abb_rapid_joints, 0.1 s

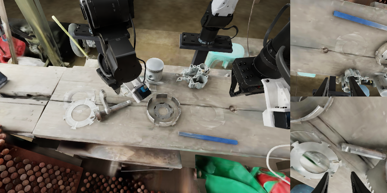R joints 31 110 74 -54 1 -19, 297 -57 40, 0 -1 -100, 75 -66 1, 39. L joints 5 108 90 -78 0 -8, 328 255 122, -10 -1 -100, 22 -98 -1, 35. Camera 574 52 430, -54 -7 -84, -13 99 0
T_ROB_R: MoveAbsJ [30.6,110.0,73.7,-53.9,0.6,-18.7], vmax, fine, tool0;
T_ROB_R: g_MoveTo 38.7;
T_ROB_L: MoveAbsJ [4.7,108.0,89.9,-77.6,0.4,-8.2], vmax, fine, tool0;
T_ROB_L: g_MoveTo 35.4;

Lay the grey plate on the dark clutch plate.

T_ROB_R: MoveAbsJ [31.0,110.7,73.6,-53.7,0.3,-18.3], vmax, fine, tool0;
T_ROB_R: g_MoveTo 39.5;
T_ROB_L: MoveAbsJ [4.8,106.7,91.8,-77.8,-0.2,-7.6], vmax, fine, tool0;
T_ROB_L: g_MoveTo 35.2;
